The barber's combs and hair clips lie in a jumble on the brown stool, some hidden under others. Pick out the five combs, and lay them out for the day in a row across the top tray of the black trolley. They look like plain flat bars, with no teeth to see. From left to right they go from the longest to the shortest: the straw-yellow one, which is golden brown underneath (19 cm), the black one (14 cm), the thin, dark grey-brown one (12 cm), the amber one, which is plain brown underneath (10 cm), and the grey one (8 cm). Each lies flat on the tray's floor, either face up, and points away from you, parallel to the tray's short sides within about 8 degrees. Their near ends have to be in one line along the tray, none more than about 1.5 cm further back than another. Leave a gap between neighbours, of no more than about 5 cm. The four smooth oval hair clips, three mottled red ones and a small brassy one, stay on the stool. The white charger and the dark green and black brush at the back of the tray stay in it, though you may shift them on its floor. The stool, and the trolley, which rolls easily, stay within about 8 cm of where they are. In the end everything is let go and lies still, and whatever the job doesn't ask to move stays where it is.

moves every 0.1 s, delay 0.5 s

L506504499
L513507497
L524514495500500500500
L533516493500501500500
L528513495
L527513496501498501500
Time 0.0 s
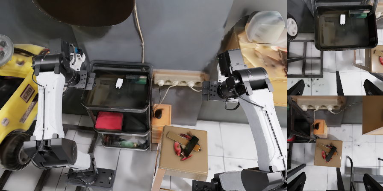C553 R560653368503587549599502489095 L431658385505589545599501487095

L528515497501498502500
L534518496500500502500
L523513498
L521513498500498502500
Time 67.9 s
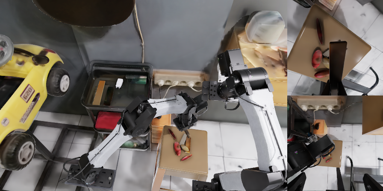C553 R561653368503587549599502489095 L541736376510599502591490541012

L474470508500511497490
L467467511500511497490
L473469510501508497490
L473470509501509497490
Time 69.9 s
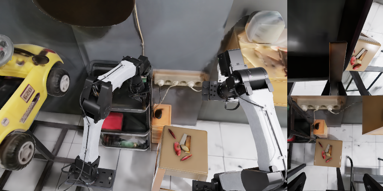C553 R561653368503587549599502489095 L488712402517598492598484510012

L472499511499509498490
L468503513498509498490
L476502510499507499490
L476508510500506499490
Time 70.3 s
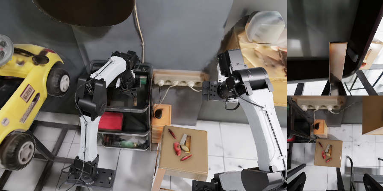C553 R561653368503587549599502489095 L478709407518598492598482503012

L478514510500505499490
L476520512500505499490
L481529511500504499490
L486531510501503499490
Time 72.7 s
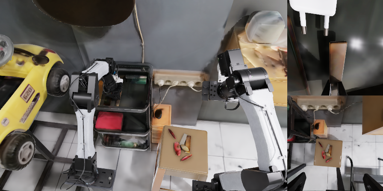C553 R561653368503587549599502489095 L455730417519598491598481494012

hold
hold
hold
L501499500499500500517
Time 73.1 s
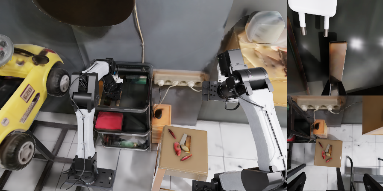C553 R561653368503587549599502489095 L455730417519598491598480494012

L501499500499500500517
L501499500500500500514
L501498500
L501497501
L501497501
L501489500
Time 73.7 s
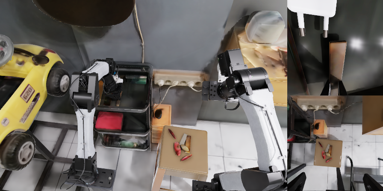C553 R561653368503587549599502489095 L455731417519598491598480494020

L500482500
L502464499
L504448499
L518437491
L531431482
L540444473
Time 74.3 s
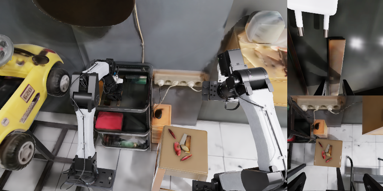C553 R561653368503587549599502489095 L455731417519598490598480494027

L542459472501500500500
L538474472501498501500
L523485480500497501500
L523490481501497502505
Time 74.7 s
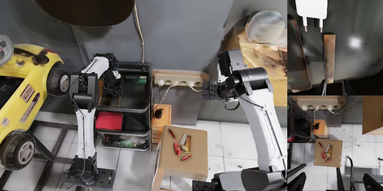C553 R561653368503587549599502489095 L457720417519598490598480493027

L527491483503497502505
L533491480504497502500
L527489486506498501500
L527489489507498501500
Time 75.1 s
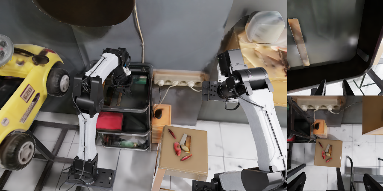C553 R561653368503587549599502489095 L472709410519598491597480488027

L527491490507497501500
L532493487507497502500
L525493490506498502500
L527495489507498501505
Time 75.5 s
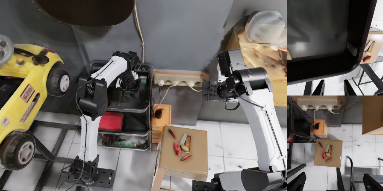C553 R561653368503587549599502489095 L482709402517598488598482488032

L527496490507497501505
L531499488507497501500
L524497492507497501500
L526502491507497501500
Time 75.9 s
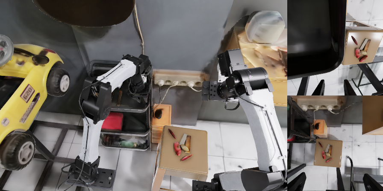C553 R561653368503587549599502489095 L492709397516598490598483486032

L526507492507497502500
L531511490506497502500
L524510493505498502500
L525517493505498502500
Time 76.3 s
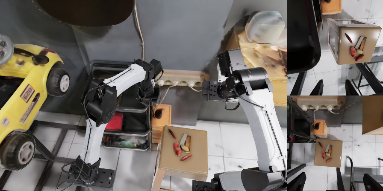C553 R561653368503587549599502489095 L502710392514599491598484484036

L526521496505497502500
L531524494506497502500
L525520496505498502500
L526520496506498502500
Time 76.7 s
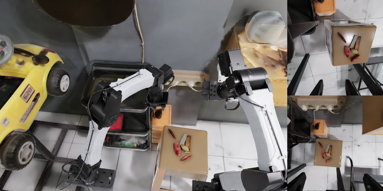C553 R561653368503587549599502489095 L511711386514599495597485482036

L527520498507497501500
L532523498508498500500
L526519499507498500500
L526521498507498500500
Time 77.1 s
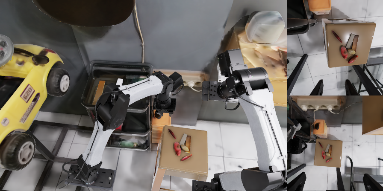C553 R561653368503587549599502489095 L520718381511599495597488481036

L527522500507498500500
L531527500508498500500
L525523500507498500500
L523525498506498501500
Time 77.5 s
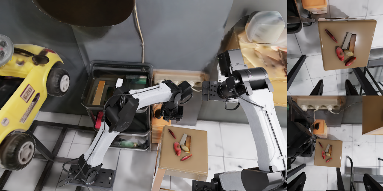C553 R561653368503587549599502489095 L527725377509600497597490480036

L524525500506498500500
L527528500507498500500
L521524499506498500500
L518522499506498500500
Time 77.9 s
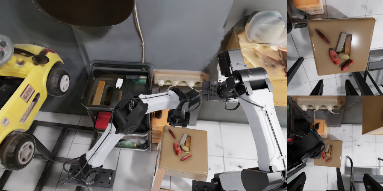C553 R561653368503587549599502489095 L535733374508600500597492478036

L516517502505498500500
L517515505506497499500
L515514504505497499500
L511513502505498500500
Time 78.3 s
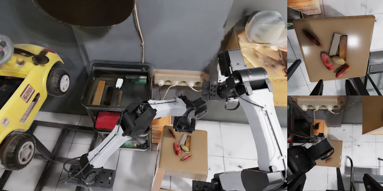C553 R561653368503587549599502489095 L542742370507600501597493477036

L509510503504498500500
L508508504504498500500
L508508505504498500500
L507508504504498500500
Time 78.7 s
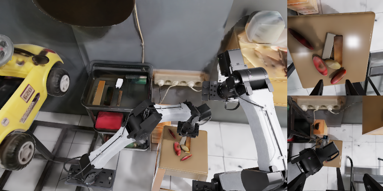C553 R561653368503587549599502489095 L547748369507600502597494477036

L507510503504498500500
L506509502504498501500
L505507504504498500500
L504504505504498500500
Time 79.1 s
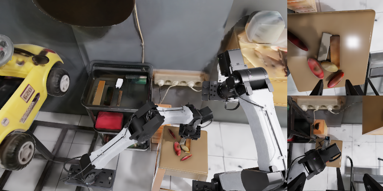C553 R561653368503587549599502489095 L549750368507600503597494477036

L502502506504498500500
L501502506504498500500
L501502506504498500500
L501503506504498500500
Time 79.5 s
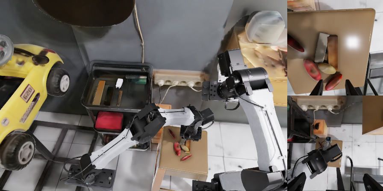C553 R561653368503587549599502489095 L551753367507600503597494477036

L501502505503499501500
L500503503
L500502501
hold
hold
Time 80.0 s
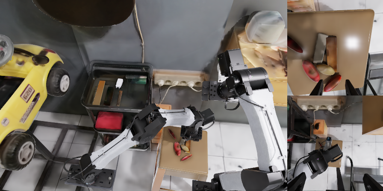C553 R561653368503587549599502489095 L551753367507600504597494478036

hold
hold
hold
hold
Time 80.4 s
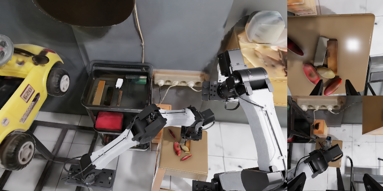C553 R561653368503587549599502489095 L551754368507600506598495478036

hold
hold
L498506500
L497512499
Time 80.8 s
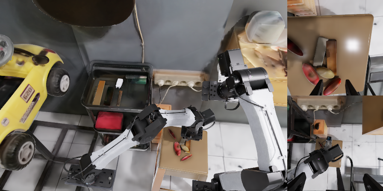C553 R561653368503587549599502489095 L552753368507600507597494478036

L497524500
L497535499500499500500
L497540499
L497540499
L500532500
L502524500
L503515501
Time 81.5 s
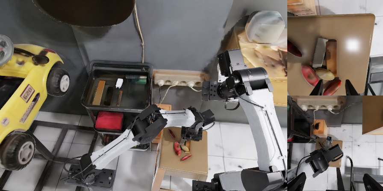C553 R561653368503587549599502489095 L552756368507600507597495478036

L504510501
L503506501
L502505501
L502502501
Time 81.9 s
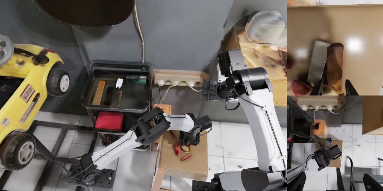C553 R561653368503587549599502489095 L550768368505600506598496479036

L503500502
L503500502
L503500502
L502500502
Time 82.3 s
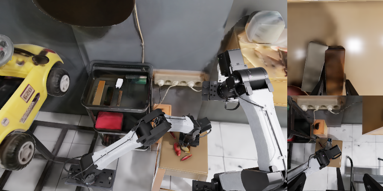C553 R561653368503587549599502489095 L551771368506600506598496479036

hold
L500500501500500500472
L500500500500500500472
L499500500500500500485
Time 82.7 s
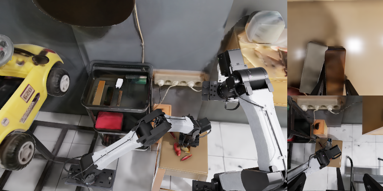C553 R561653368503587549599502489095 L551771368506600506598495479036

L499500500500500500486
L499500500500500500486
L499500500500500500486
L499497500
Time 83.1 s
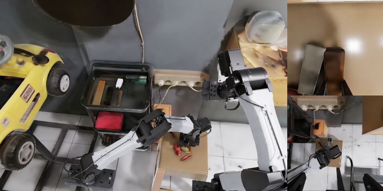C553 R561653368503587549599502489095 L551771368507600506598495479023

L499495500
L503494499
L508493499
L513492499
L516493497
L507486495
L499479494498500504490
L494469495498500504490
L496458498
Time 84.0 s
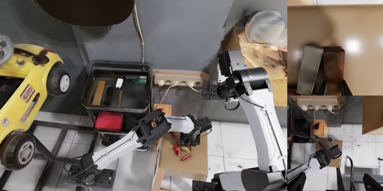C553 R561653368503587549599502489095 L553770369508599507598493479023

L499456499
L503452501
L507456502501500497490
L508464503502500497490
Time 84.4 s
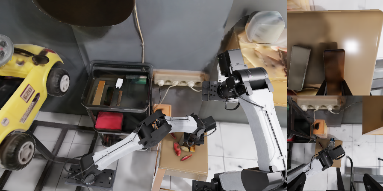C553 R561653368503587549599502489095 L557768368508599507598493479023

L507471502501500497490
L505474502
L505475501
L506475502501500497490
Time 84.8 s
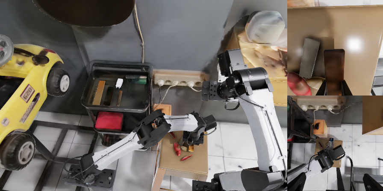C553 R561653368503587549599502489095 L554763367504600505598497479023

L507477502501500496490
L507481502501500497490
L505490501
hold
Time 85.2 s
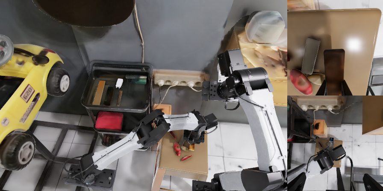C553 R561653368503587549599502489095 L555761367504600505598497479023

L497506498
L496507498
L497507498
L498506498
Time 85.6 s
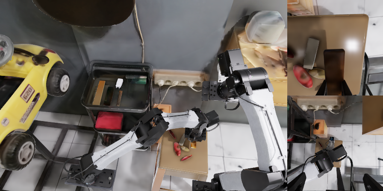C553 R561653368503587549599502489095 L557754368507599507598494479023

L498506498
L498506498
L498506498
L498506499
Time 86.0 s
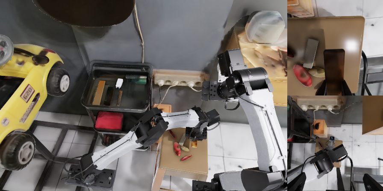C553 R561653368503587549599502489095 L557754368508599507598494479023

L498506499
L498506499
L498506499
L498505499
L498505499
L498505499
L498505499
L498504499
L499503500
L501500500
hold
L502499500
L502498501
L502498501
L497492503
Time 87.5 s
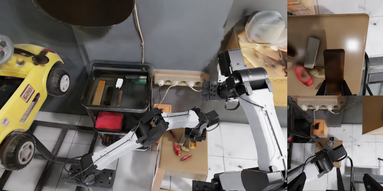C553 R561653368503587549599502489095 L556755368506600506598495479023

L491486506
L479472512
L471451520501499498490
L471427530503498494490
L486431531505498491490
L482433530505499491490
L472441525503500495490
L457443524501500498490
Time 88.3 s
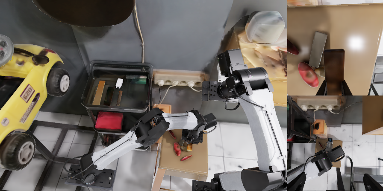C553 R561653368503587549599502489095 L550758366500600503598501479023

L453438527501499498490
L449434532502498497490
L446437531502499498490
L443442528502500499490
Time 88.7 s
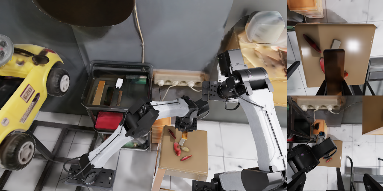C553 R561653368503587549599502489095 L542741375505600506598496483023

L447454522
L451462518500501500490
L456467515
L469474508
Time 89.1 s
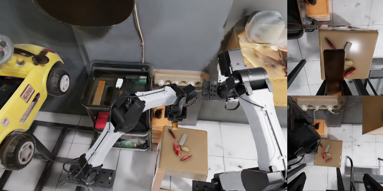C553 R561653368503587549599502489095 L528727383506600507599495486023

L468476509
L465476511501502499490
L459475515502501498490
L466476513502500498490
